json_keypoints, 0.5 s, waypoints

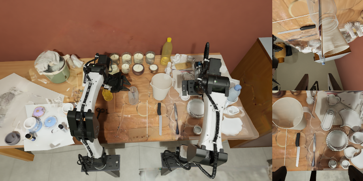R 271 -266 319, 47 -1 -88, -2 -100 0, 94. L 343 51 246, 7 -71 -71, 97 -12 22, 31. Camera -139 13 1000, 52 0 -85, -4 -100 -2
{"right": {"points": [214.5, -265.2, 425.0, 272.4, -209.1, 319.5, 269.9, -322.9, 319.1]}, "left": {"points": [334.9, 136.1, 331.0, 367.8, 48.3, 251.9, 318.5, 54.5, 240.9]}}

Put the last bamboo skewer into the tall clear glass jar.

{"right": {"points": [214.4, -265.1, 425.1, 272.3, -209.0, 319.5, 269.8, -323.0, 319.1]}, "left": {"points": [256.9, 48.7, 318.2, 283.7, -17.0, 217.9, 248.7, 17.1, 199.8]}}
